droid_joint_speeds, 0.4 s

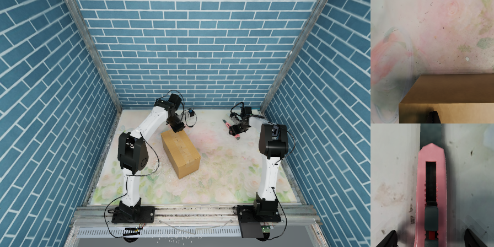R joints -3 131 96 -34 -11 -26, 515 -301 14, 35 17 -92, 42 -91 0, 67. L joints -24 118 113 -67 13 37, 409 76 179, 18 -34 -92, -89 -45 -1, 0. Camera -131 62 880, 64 -1 -77, -1 -100 1

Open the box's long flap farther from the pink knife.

[0.02, -0.23, 0.09, -0.31, 0.00, 0.02, 0.28, 0.00, 0.00, 0.00, 0.00, 0.00, -0.01, 1.00]
